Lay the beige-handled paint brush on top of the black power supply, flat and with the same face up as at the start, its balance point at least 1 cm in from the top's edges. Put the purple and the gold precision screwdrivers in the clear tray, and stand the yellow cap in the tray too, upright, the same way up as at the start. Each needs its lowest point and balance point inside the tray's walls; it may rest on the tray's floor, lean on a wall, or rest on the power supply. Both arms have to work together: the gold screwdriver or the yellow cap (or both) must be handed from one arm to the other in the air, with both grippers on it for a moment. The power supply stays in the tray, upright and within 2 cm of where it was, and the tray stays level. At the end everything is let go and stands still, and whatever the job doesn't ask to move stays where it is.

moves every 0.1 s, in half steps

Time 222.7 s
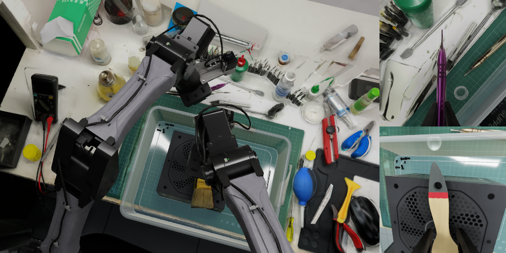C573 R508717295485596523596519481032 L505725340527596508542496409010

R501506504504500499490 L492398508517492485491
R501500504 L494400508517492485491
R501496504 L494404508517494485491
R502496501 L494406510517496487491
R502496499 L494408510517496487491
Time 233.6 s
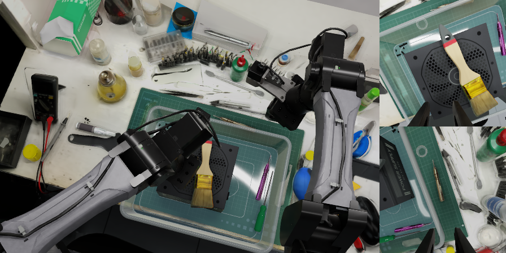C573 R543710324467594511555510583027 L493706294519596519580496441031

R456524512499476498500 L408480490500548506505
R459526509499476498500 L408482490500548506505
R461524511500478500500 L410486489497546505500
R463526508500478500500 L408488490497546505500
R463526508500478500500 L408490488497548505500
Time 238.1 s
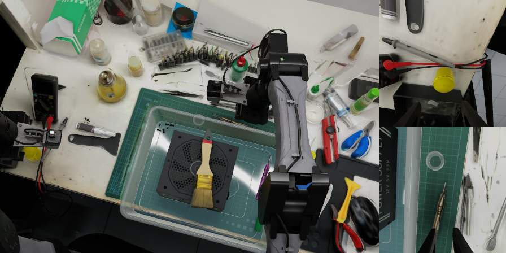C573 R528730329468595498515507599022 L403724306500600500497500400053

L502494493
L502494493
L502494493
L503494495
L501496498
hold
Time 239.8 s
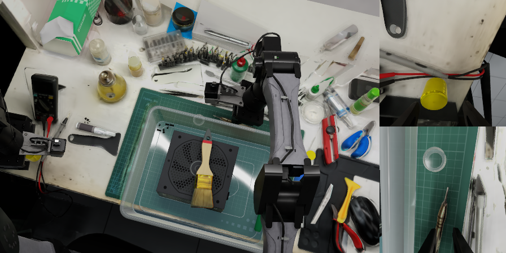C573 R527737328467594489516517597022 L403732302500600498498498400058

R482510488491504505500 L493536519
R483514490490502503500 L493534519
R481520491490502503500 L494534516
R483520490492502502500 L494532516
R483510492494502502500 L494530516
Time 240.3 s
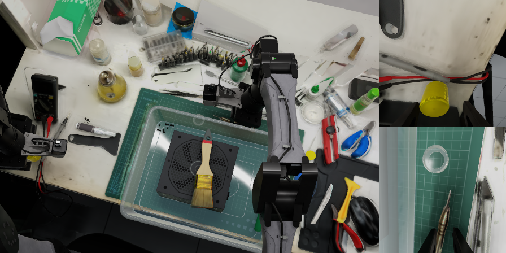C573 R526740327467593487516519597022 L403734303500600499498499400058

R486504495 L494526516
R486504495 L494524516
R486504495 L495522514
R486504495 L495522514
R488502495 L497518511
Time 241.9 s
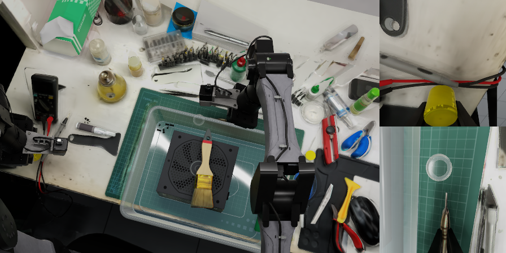C573 R524740327466593486516521597007 L402737305500600500498500400036

R506502500500502500495 L501494498500500500491
R506500500500502500495 L501494498500500500491
R506500500 L501494498
R506500500 L501494498
R504500501 L501494498
L501494498
L501494498
L501494498
L501494498
L501494498
L501494498
L501494498
L501494498
L502496499
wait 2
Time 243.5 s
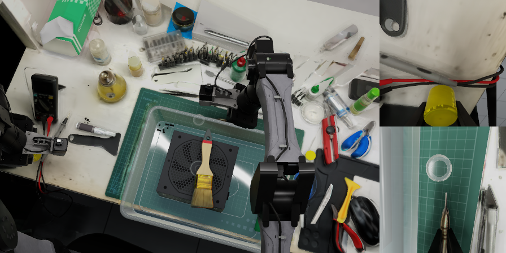C573 R524740327466593486517521596007 L402737305500600500498500400036

hold
R505494503503498497495 L500468500
R510486508509498493495 L500438500
R510488508509498493495 L499440502
R511462518521498492495 L518430499502502501490
R512438528532500489495 L544428486498506499490
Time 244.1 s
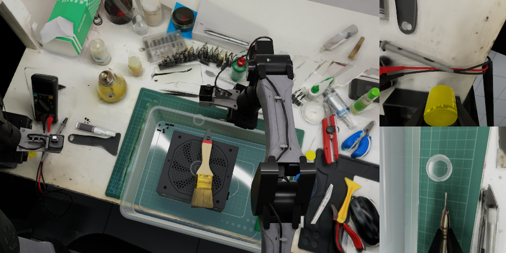C573 R524740327466593487517520597007 L403729304499600501498501400036

R511418518530500490495 L565434474493504498490
R511400509528500490495 L575442471
R510386506527500493495 L577458464493496498490
R508392506518508499495 L578464466494494500490
R506406513512516507495 L581468469496492499490
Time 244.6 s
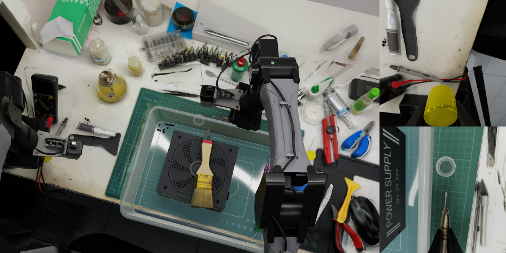C573 R525732325469595494518512598007 L417717300500600500492500400036

R503420512506522513495 L582468473498492499490
R500428508504520515495 L555478481498490501490
R504428505502522516495 L555478483498490501490
R504424505503524518495 L563476487500490500490
R504416507505524519495 L578468489504494499490
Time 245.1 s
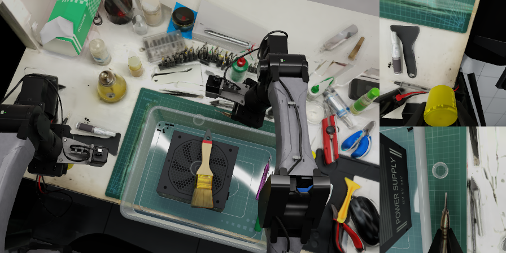C573 R525727326462592496530516594007 L432712294500600499491499400036

R502422506506520515495 L559468496506492498490
R504424501504520515495 L559472496504490499490
R505422496503522518495 L568480492500490500490
R508420492500526521495 L586482487498494501490
R508424492502520516495 L564486493498492501490
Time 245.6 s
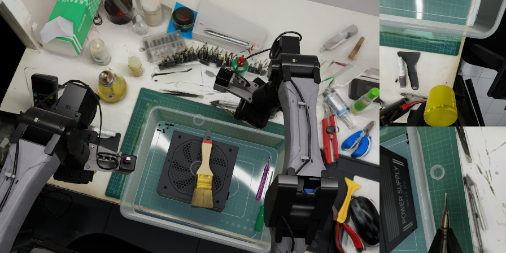C573 R527725326454589497541524588007 L447708290500600500488500401036

R509424493502520516495 L561486496498490501490
R509424495505520517495 L567486494498490501490
R512424497505524519495 L584484489500494500490
R512426497507520517495 L569488494500494500490
R514424498509520516495 L569490494500492500490
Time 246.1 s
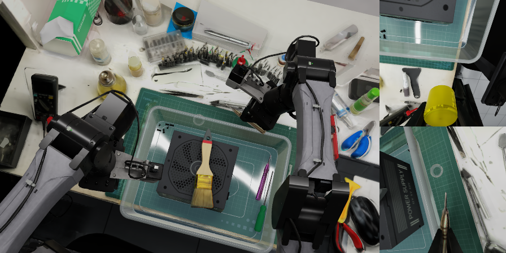C573 R531723324447585499550532581007 L459704286500600500487500401036

R514424498509522516495 L575490494498492501490
R517426495507524517495 L590488490
R516428504510520514495 L573492494500494500490
R518428505510520514495 L571494493500492500490
R518430503511520516495 L576496491498492501490
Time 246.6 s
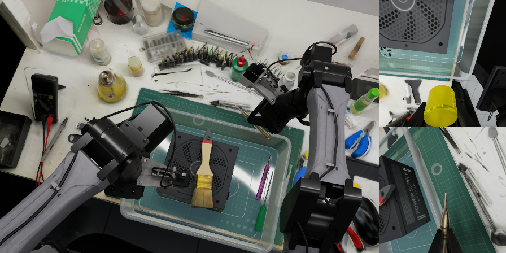C573 R534721322441580501557541571007 L472701283500600500486500401036

R522430498509522518495 L594494489500496500490
R519430501510518514495 L577498493
R521428502512520513495 L576498491
R519428501511520516495 L580498488499494502490
R524428496509524516495 L598498486500498500490
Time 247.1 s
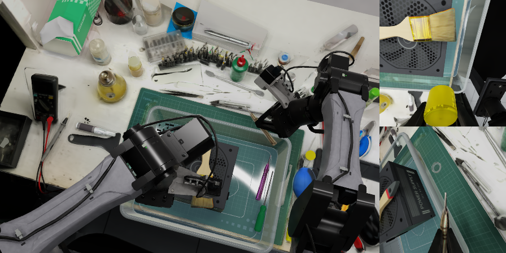C573 R539719319434575505562550561007 L487699279500600500484500401036

R521430500512520513495 L578504489
R522432498512520513495 L573508488501496502490
R521432500512520513495 L579508487
R526432497510522514495 L599508483501498502490
R523434502511518511495 L580512488
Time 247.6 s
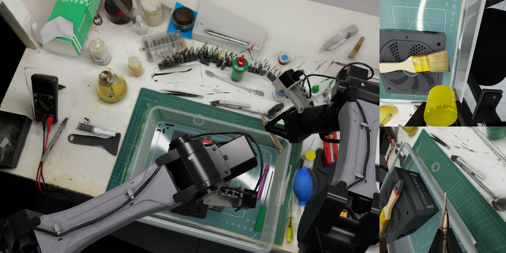C573 R543717317430571509565557550007 L501698275500600500482500402036

R523436500511520511495 L575518488501498502490
R522436496510520514495 L577522487
R525436493508522514495 L595526482500500500490
R523434500511518511495 L581528486
R524436497511520511495 L578538489502500499490
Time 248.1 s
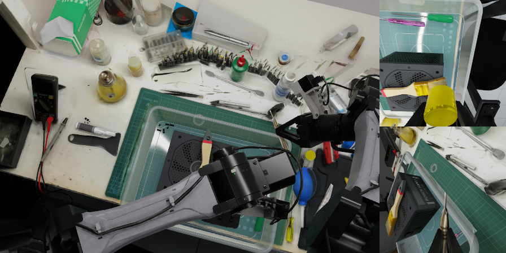C573 R549716314426566516566565537007 L516700271500600500479500402036

R521436494509520512495 L581544492501500496490
R525436491508522512495 L595550492502502493490
R524436497511520509495 L588548495504502493490
R526438497511520509495 L580566497504502491490
R526438495509522512495 L574580498504502491490
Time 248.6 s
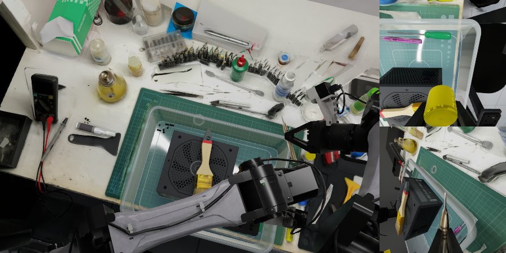C573 R554715311424561522565572525007 L525706268500600500476500403036

R529440492508524512495 L574598498504504493490
R522440498511518509495 L562590500
R528440495509522510495 L549598499
R532440489508528514495 L538596502503500495490
R538440481503534518495 L532598504
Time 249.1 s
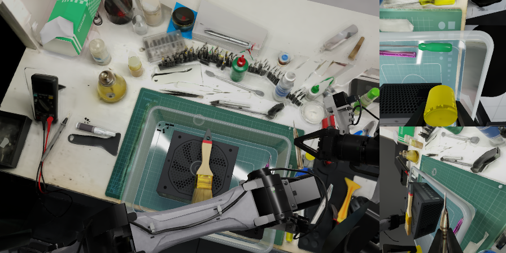C573 R559714307422555529560579510007 L528720267497600499474499403036

R547440481503538518495 L535592505502500493490
R541440484503538518495 L539580506504500491490
R535442484503538518495 L539576506504500493490
R526444482503534518495 L534574503502500493490
R524446483502532516495 L530574502
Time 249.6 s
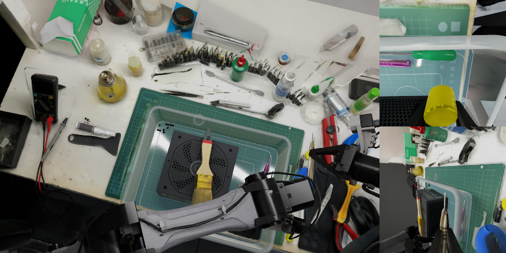C573 R566713300423548542548587489007 L528728267498600500474499403036

R517448493508522508495 L525564501
R511448503513514503495 L525552501501500498490
R505450511516506498495 L527544501501500498514
R505450511515504496495 L525542501501500498511
R505452509515504494495 L525538501501500498508
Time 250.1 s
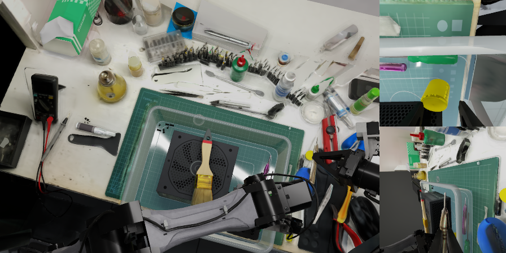C573 R567712299424546546543589483007 L528731267498600500474499403047

R505452509515504494495 L525536501
R505458509515502494495 L523530502
R504472507512502497495 L518524499
R504488505 L514494498501498496500
R505498505 L510464497
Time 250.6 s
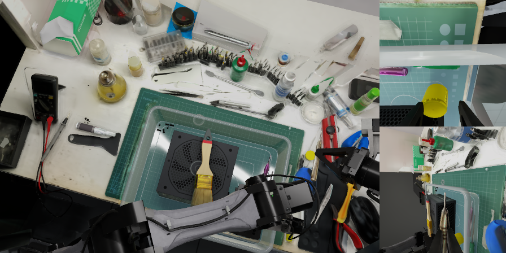C573 R567707299425544550544589488007 L529732268498600501474500403047

R505498503 L510456497
R505500503 L514444498493490489500
R504500501 L508442498486478487500
L503450497479468485500
L506452498478460481500
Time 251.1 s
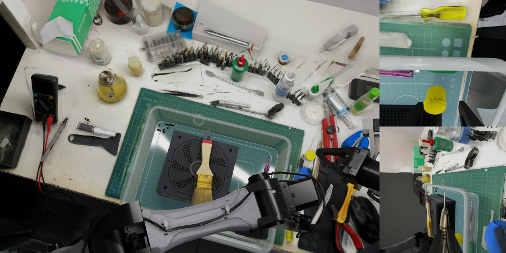C573 R568707300426544551544589488007 L533728267503600497480498402047

L510442508477454477500
L515434510478450473500
L530418517480450466500
L541406520481450462500
L546404523481450462495
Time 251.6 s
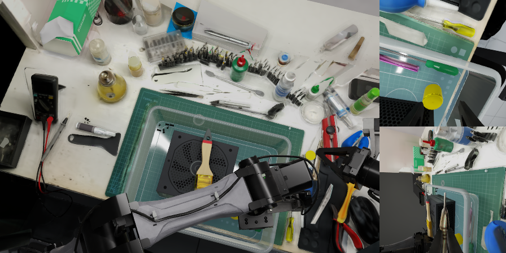C573 R568706300426544551545589489007 L535724269514598487510485402046

L549404526479450462495
L554406529480450464500
L558406532482450464500
L561412533482450464500
L560422535480450466500
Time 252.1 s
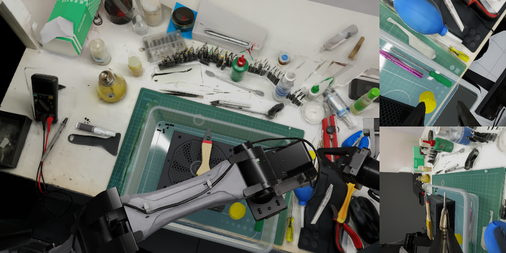C573 R568706300426544551545589489007 L541718272528594482534473410042

L560420537480450466500
L565414540482448464500
L566406542483450461500
L565400540483450459500
L559406540483450459495
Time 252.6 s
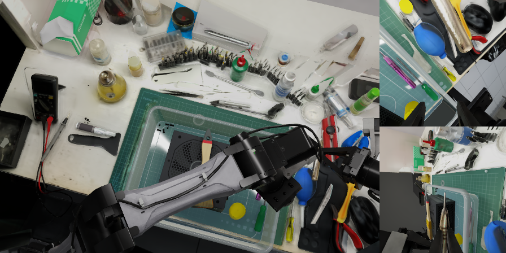C573 R568706300426544551545589489007 L549711277544588483558458430041

L554410537483450461495
L555414533485450461500
L553416527487450462500
L551420527487450462500
L550418530489448460500
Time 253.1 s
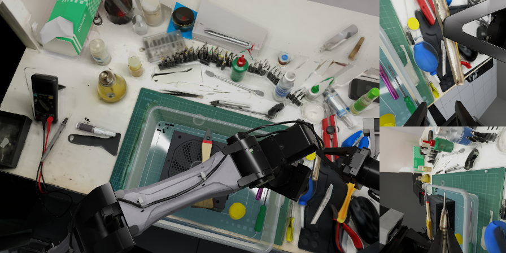C573 R568706300426544551545589489007 L556709281556582488570446453038

L548424530489448460500
L547428527491448459500
L544438525496460464500
L540444524502470468500
L534446524505480474500
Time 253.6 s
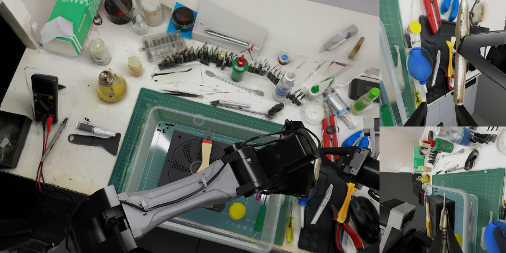C573 R568706300426544551545589489007 L561711282564576495574436478038

L530450527508484475500
L527456530509488479500
L523466531510488483500
L520474528508490485500
L520480526508490485500
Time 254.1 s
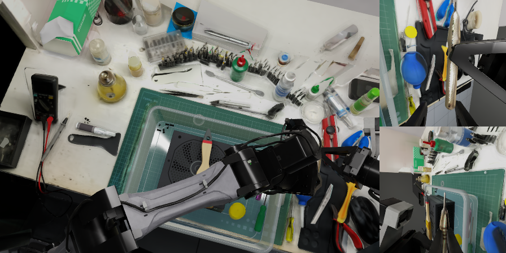C573 R568706300426544551545589490007 L564709284568574499572433483038

L519486524507492488500
L517488522507494488500
L516488520508496490500
L514488519508496490500
L514488519506496490500
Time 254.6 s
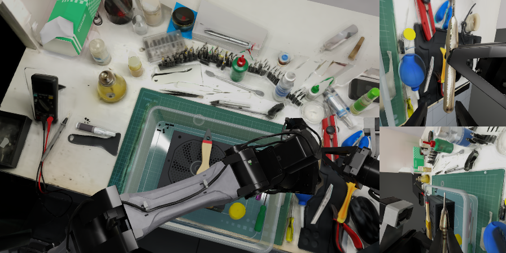C573 R568706300426544551545589490007 L565709284569573500572432484038

L514486519506496490500
L514486519506496490500
L511488518506496492500
L508490512505496495500
L504496507
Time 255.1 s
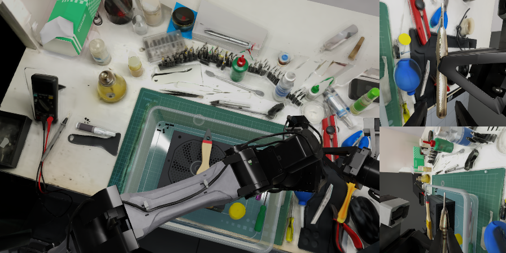C573 R568706300426544551545589489007 L566707286571570502569430483038

L501498504
hold
hold
hold
L498502499500502500463
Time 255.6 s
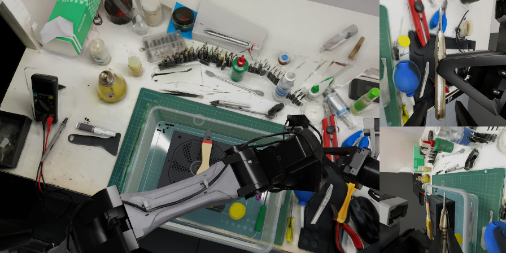C573 R568706300426544551545589489007 L567707286572570503569430483026

L498502499500502500463
L499500498500502500485
L499500498500502500490
L499500498500502500490
L499500498500500500490
R498500501498500501527
R498502501498500501527
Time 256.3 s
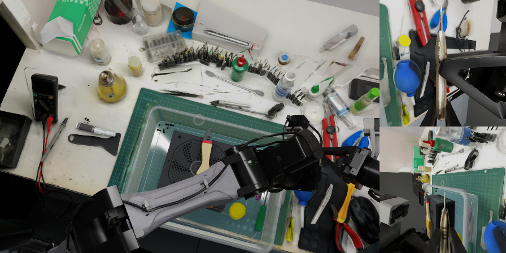C573 R568706300426544551545589489022 L566708286571570503569430483012

R498500501498500501519
L501494502
L502494501
L502494501
R508500492494498502500 L483500498504500515490
R516500483490496503500 L462506498507500533490
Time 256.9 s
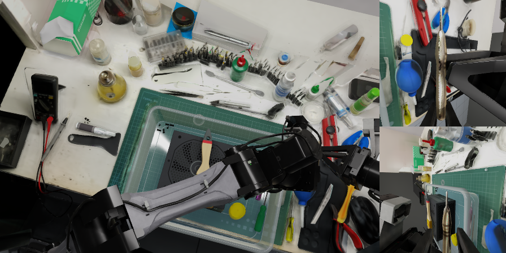C573 R568706299426544551544589488032 L566708286571570503570430484012

R528486480496498495500 L448510500510498545490
R540474479503502487500 L440510500514500552490
R539476477507506481500 L428526493515500556490
R535480478509506479500 L417542485515502560490
R530474481511506478500 L405560480511502563490
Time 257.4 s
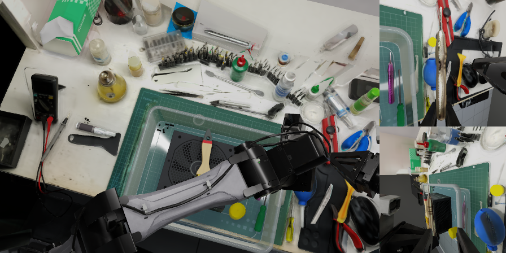C573 R574706296428547551545588483032 L558709288553584511584449480012

R526468482512506476500 L402568481511502561490
R521470486513506478500 L413558485509502554490
R522472488511506478500 L411556487510502553490
R524474489511506478500 L403564485510500559490
R528470490513508478500 L407564486513500563490
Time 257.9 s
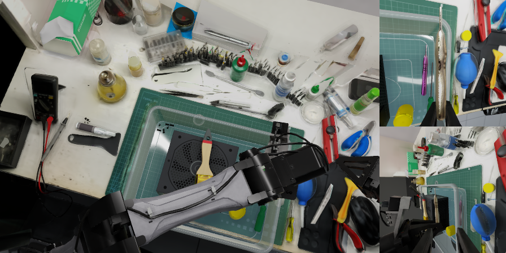C573 R578702293434551555551584483032 L546717286528594518595476478012

R531464492514508475500 L412560489513500563490
R527460493513508478500 L425558490513502561490
R521460492512508482500 L436550495513502556490
R519466495512506484500 L457548501512500542490
R519468495512506484500 L468554505508500529490
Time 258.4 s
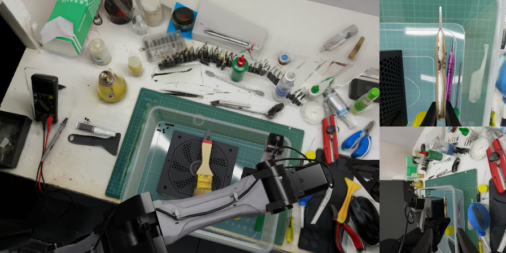C573 R581698291438553558554582482032 L539730286504597524597502477012

R518470497512504484500 L466548505504498522490
R516470498512504484500 L466542505503498518490
R514472498512502484500 L466540503502498516490
R515472500512502484500 L470538504502498514490
R513474501512502484500 L471532502502498514490
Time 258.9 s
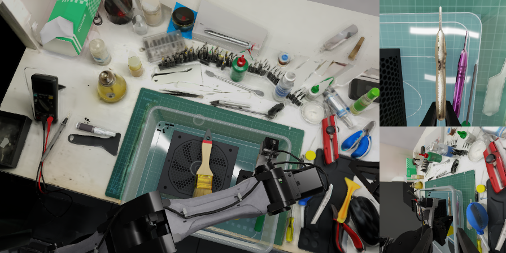C573 R582697290440553560554582482032 L537736286499597524597507477012

R511474501512502484500 L473524501502500514490
R511474501512502484500 L473518501502500514514
R511474501511502487500 L473514501502500514508
R509480502509500487500 L473514501502498514505
R507490504506500492500 L471514502502498514500
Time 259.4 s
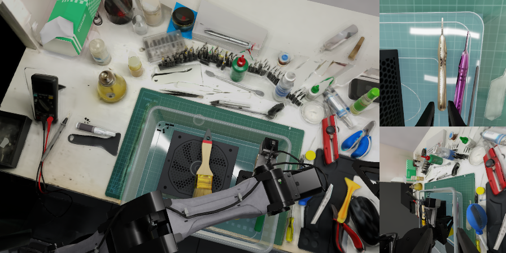C573 R582694290443554562558580484032 L537738286499597525597507477019

R507498504505500495500 L475514501501498512500
R505500505 L479510498501500510500
R503498503 L485504498500500508500
L490470494499500504500
L493440489499502502500
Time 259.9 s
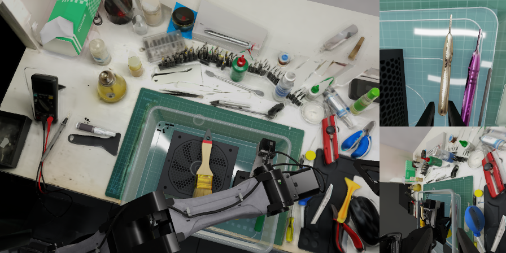C573 R583694290444554563559579485032 L534739286495597526597511477019

L499434490
L503412489
L500400485499502498500
L500384484502502493500
L502378485503502489500
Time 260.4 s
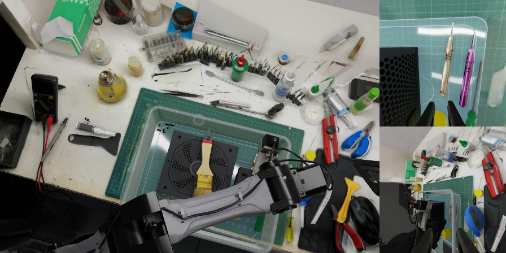C573 R583694290444554563559579485032 L534730286492597525596514477019

L498386484503502489500
L498394486505502486500
L499396488505502482500
L497400488507502479500
L497404488508502477500
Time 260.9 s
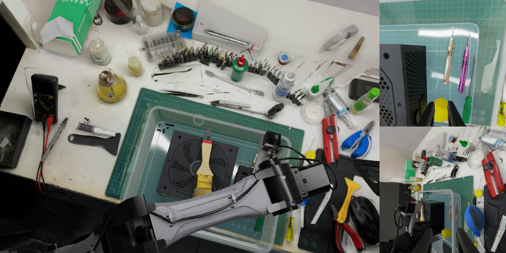C573 R583694290444554563559579485032 L533720285495596526597511477019

L495416489507502479500
L497428488507502479500
L502436491507502479500
L506438490507502479500
L512434492508502475500
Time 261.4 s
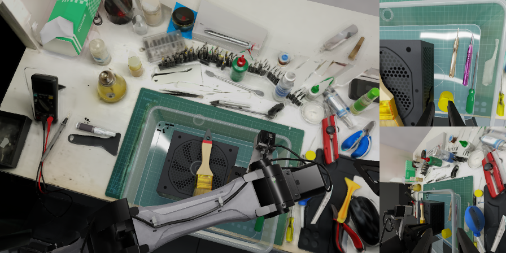C573 R583694290444554563559579485032 L530716284496596527597510477019

L515434494508502475500
L515440494506502478500
L517446495506502478500
L519452495505502480500
L519452495505502480500
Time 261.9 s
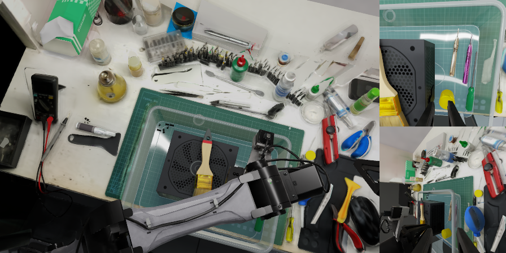C573 R583694290444554563559579485032 L529714284498596528597509477019

L519448495505502480500
L517452495505500482500
L514464498505500486500
L510482499502500491500
L507498502
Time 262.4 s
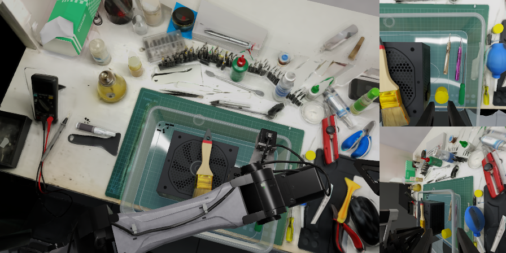C573 R583694290444554563559579485032 L531707283506595531597502476019

L505502503
hold
hold
hold
hold
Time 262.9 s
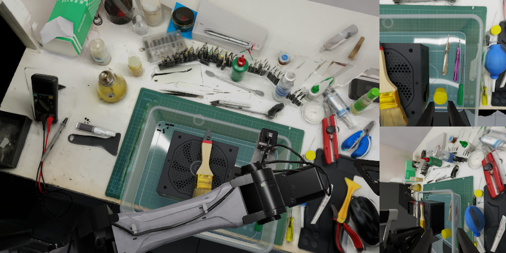C573 R583694290444554563559579485032 L531707283507595531597501476019

hold
hold
hold
hold
hold
